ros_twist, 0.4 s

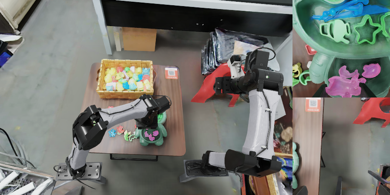R 280 -355 314, 48 0 -88, -2 -100 -1, 92. L 197 -19 69, -1 2 -100, -2 -100 -2, 42. Camera -120 9 933, 49 -3 -87, -3 -100 2

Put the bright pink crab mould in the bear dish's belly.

right_twist: {linear: {x: 0.000, y: 0.000, z: 0.000}, angular: {x: 0.00, y: 0.00, z: 0.00}}
right_gripper: {position: 0.092}
left_twist: {linear: {x: 0.000, y: -0.010, z: -0.086}, angular: {x: 0.00, y: 0.00, z: 0.03}}
left_gripper: {position: 0.038}
